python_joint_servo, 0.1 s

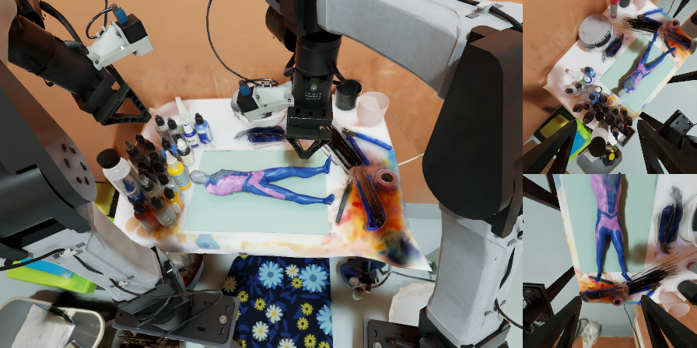R joints 36 111 105 -83 -4 -58, 292 17 169, -2 7 -100, 100 8 -2, 79. L joints 36 88 90 -87 29 78, 271 306 242, 35 -34 -87, -69 -73 1, 81. Camera -79 -3 569, 57 17 -81, 17 -98 -9
right.servo_j([0.630, 1.938, 1.834, -1.448, -0.069, -1.017])
right.gripper.move(0.079)
left.servo_j([0.627, 1.541, 1.575, -1.511, 0.506, 1.357])
left.gripper.move(0.081)

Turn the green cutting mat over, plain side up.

right.servo_j([0.583, 1.881, 1.823, -1.480, -0.071, -1.091])
right.gripper.move(0.080)
left.gripper.move(0.082)
